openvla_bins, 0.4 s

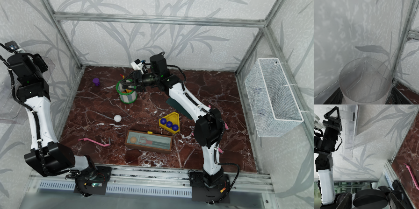R -148 -92 804, -98 19 9, 15 34 93, 44. L -554 -191 741, -60 -58 55, 80 -51 32, 64. Camera 972, 0 -51 -86

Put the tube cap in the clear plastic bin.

128 128 128 128 128 128 0 154 149 109 133 128 127 180
